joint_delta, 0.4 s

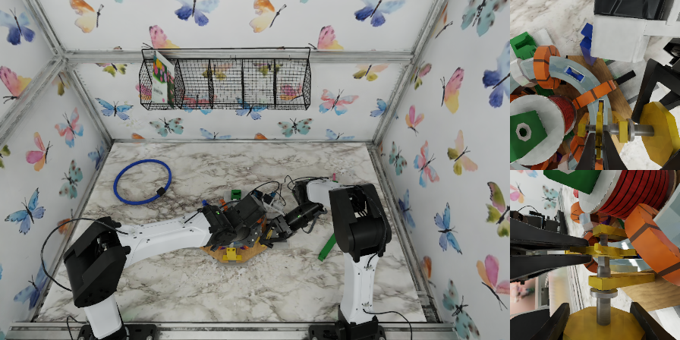R joints 13 118 72 -64 -60 -41, 255 -93 81, -37 80 -46, 46 -27 -84, 61. L joints -57 105 75 -31 -14 -24, 280 -41 105, 47 -25 -85, -49 -87 -1, 8. Camera -122 -60 883, 63 0 -78, 0 -100 0

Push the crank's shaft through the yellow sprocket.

R494498500500503504499 L500501493496510500499
